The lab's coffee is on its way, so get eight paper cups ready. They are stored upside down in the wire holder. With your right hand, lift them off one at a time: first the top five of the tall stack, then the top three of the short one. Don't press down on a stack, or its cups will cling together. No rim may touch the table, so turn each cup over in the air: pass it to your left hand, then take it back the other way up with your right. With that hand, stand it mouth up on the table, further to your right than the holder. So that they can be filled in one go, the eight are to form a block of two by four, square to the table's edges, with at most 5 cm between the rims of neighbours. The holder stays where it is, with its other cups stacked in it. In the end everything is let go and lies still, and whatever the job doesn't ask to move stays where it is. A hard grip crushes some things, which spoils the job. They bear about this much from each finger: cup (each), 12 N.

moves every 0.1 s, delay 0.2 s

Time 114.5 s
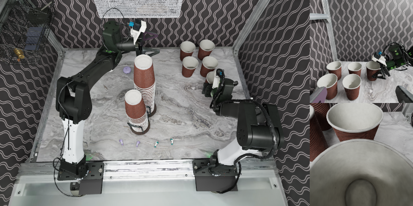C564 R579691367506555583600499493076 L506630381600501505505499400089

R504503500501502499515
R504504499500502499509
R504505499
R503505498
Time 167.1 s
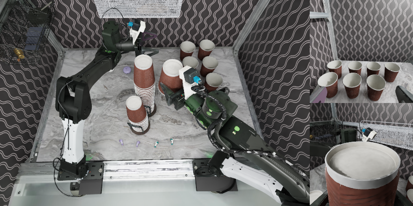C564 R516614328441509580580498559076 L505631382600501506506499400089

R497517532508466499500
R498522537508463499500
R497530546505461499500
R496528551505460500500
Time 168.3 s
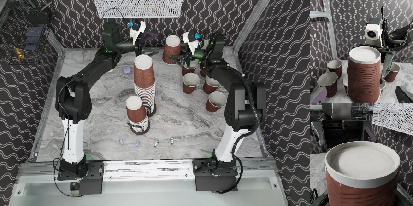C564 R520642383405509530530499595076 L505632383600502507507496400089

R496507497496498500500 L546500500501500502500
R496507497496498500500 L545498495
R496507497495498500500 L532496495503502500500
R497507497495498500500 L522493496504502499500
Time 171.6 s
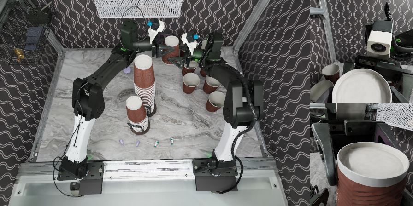C564 R521646381404510525525499597090 L523633383600504506506497400066

R536478492543504481500 L483486499461499497500
R524470493558504475500 L487483500445499495500
R519467496566504472500 L492485498433499495500
R515467497567505471500 L495488497427500495500
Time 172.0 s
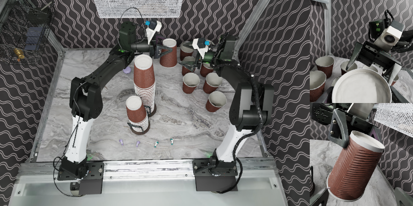C564 R533643380406513532526465590090 L519634384600505507508467406066

R513468498566506471500 L495489497424500495500
R509470498558507474500 L495489497424500495500
R504471498551507477500 L495489497424499495500
R499479496534505485500 L495489497431500495500
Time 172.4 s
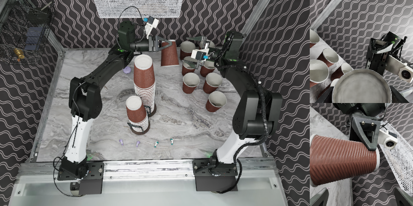C564 R534635377409512540511414550090 L519634384600504507507413451066

R495486494520503491500 L495489498438500496500
R495492496510503495500 L495489498457500497500
R498493498505503497500 L495489498473501497500
R497490503504506498500 L495489498486501498500
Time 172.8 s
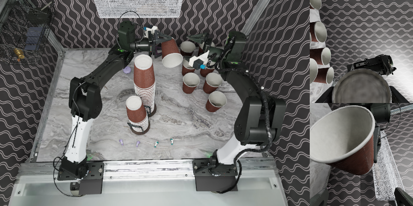C564 R533632376411510544502403526090 L519634383600504507503401510066

R494487507504508499500 L495489498493501499500
R478487506504508499500 L495489498497501499500
R466488503502507500500 L495489498
R464490500501506500500 L495490498
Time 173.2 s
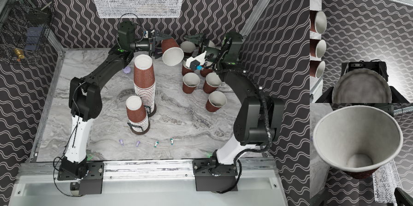C564 R529631377412510546501403523090 L519634383600504507502403522066

R469490499500505500500 L496490498
R481490498501504500500 L498492498
R488490497501503500500 L500495498
R496490499501503500500
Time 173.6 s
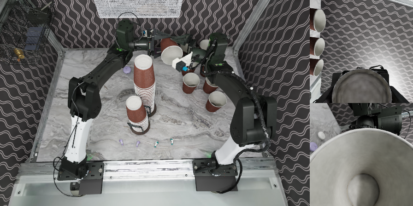C564 R516632375411511544499403523090 L517632383600503507501403523066

R498490498 L503499499
R499490498 L503499498
R499490498 L503499499
R499490498 L502499500
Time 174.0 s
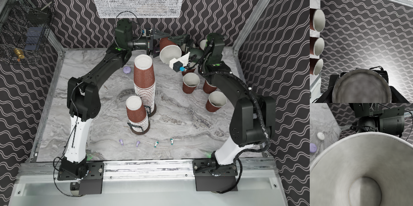C564 R515632376411511545499403523090 L517632383600503506501403523066

R499490498
R500491498
R501493499
R502495500 L500502501
R503498501 L500502501
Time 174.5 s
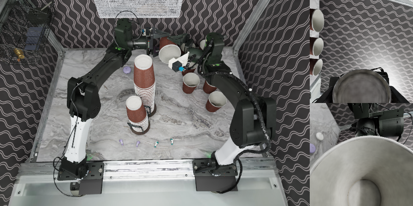C564 R514630375412511546500402522090 L517631383600503507501403523066

R502500502 L500502500
R502500501 L500502500
R502499501 L500502500
R502499501 L500502500
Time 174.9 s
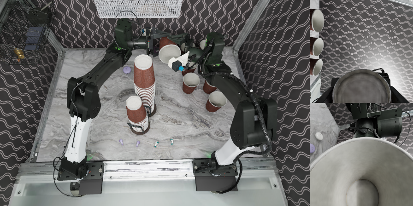C564 R514630375412511547500403522090 L517631383600503507501403522066

R501499501 L500502500
L500502500
hold
L500502500
R500499501500500500483 L500502500
R500499500500500500483
R500499500500500500490 L500502500
hold
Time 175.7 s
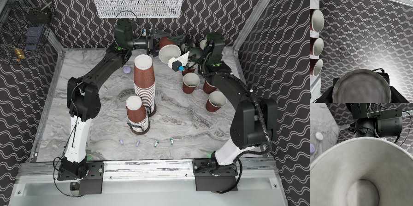C564 R514629375412511547500402522076 L517631383600503506501403522066

hold
hold
L500500499501501499524
L499499498501502499524
R506498499500499502500 L491498496502503499514
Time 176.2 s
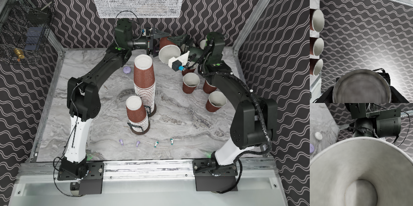C564 R514629375412511547500403522076 L517631383600503506501403522076

R512494498501498503500 L483497494502503499500
R533493501497506507500 L470497492502503499500
R554493504494514511500 L457494495502502499500
R563503489485526519500 L458493502502500499500
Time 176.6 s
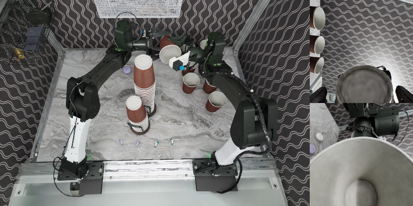C564 R517629375413510547502403525075 L515633381600503504502403523089

R561512474479534526500 L466494506501498499500
R546528461472539530500 L482498503
R538536459468542531500 L494501499
R532541461468544531500 L498501498
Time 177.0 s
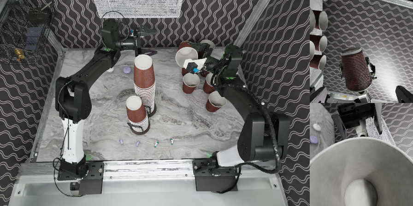C564 R537636367429510570529414542075 L503631382600502508500402522089

R528547461467545531500 L498500498
R527551462467546530500 L498500498
R529555462468547529500 L498500498
R529557465470547529500 L498500499
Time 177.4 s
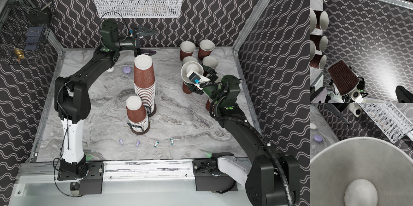C564 R542647351456520588567442546075 L503631382600502507500402522089

R530559467471546529500 L498499500
R526557480475543532500
R522553490480540534500
R516558502486530528500
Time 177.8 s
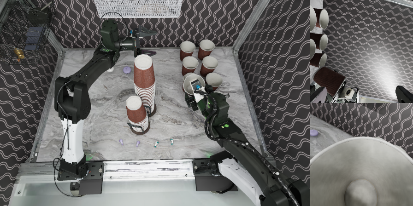C564 R545660340482538591593477528075 L503631382600502506500403522089

R511562508491520521500
R508556507496511511500
R504540507502506505500
R502520507506503503500
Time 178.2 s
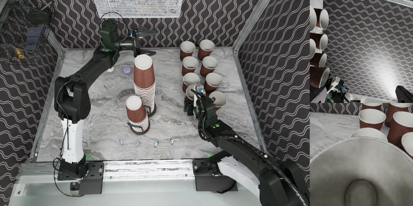C564 R549684338495555583600498507075 L503631382600502506500403522089

R502512506506502502500
R503508503504502501500
R505510500501502499500
R505508499
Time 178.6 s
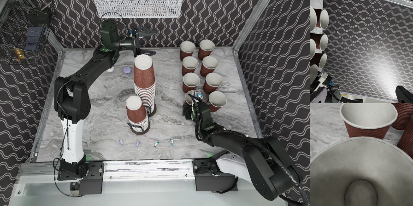C564 R549691339495555583600499506075 L503631382600502506500403522089

R505506499
R505504500502502499515
R505503500502502499515
R505503500502502499509
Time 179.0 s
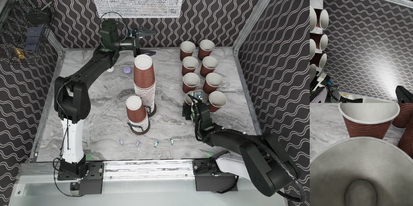C564 R549692339496556583600499506081 L503631382600502506500403522089

R504502500
R503500501
R502499501
hold
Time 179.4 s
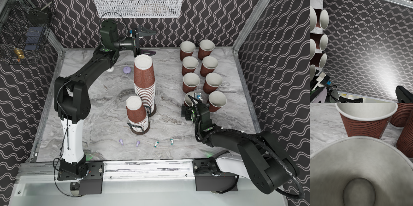C564 R550693338497555583600498505089 L503631382600502506500403522089

hold
hold
hold
hold
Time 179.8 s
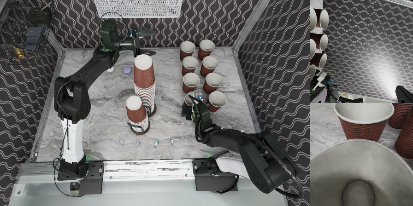C564 R550693339497554584600498504089 L503631382600502506500403522089

R503506492495501498500
R507510484492503496500
R508504476492503496500
R507495471493503496500
R504491469494502497500
R504492468493501497500
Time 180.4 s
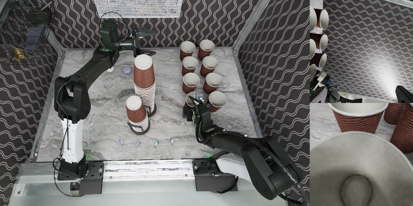C564 R552692335501556583600496502089 L503631382600502506500403522089

R506492468491501496500
R507488468491500496500
R505467476493500497500
R502449482495499498500
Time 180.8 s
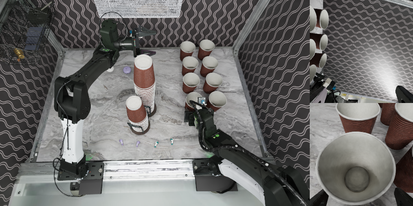C564 R553686327501557582600495502089 L503631382600502506500403522089

R499442490497499499500
R497447493498499500500
R498463496498499500500
R497473498500499501500
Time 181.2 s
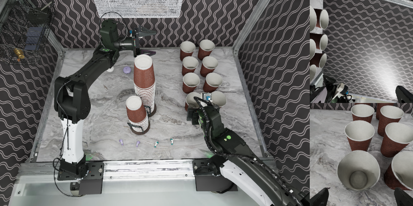C564 R552666326499554584600497503089 L503631382600502506500403522089

R497485498
R498491498
R498492497
R497492498
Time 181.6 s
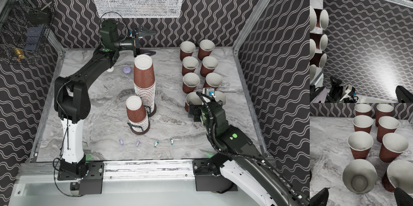C564 R552661326499554584600497503089 L503631382600502506500403522089

R497491498
R497490498
R498492499
R499496499
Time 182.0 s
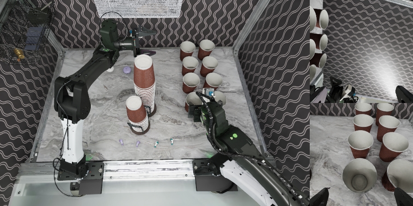C564 R551660325498554584600497504089 L503631382600502506500403522089

hold
hold
hold
hold
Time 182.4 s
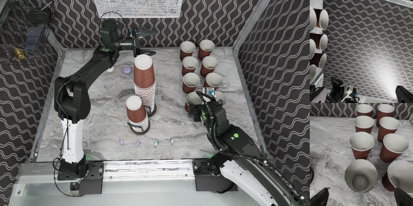C564 R551659325498554584600498504089 L503631382600502506500403522089

hold
hold
hold
hold
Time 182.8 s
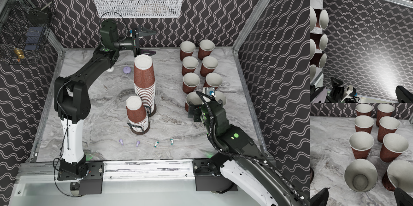C564 R551659325498554584600498504089 L503631382600502506500403522089

hold
hold
hold
hold
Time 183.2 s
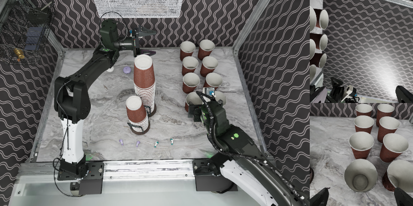C564 R551659325498554584600498504089 L503631382600502506500403522089

hold
hold
hold
hold
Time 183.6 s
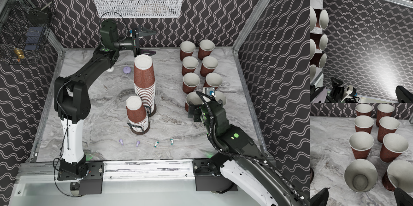C564 R551659325498554584600498504089 L503631382600502506500402522089

done
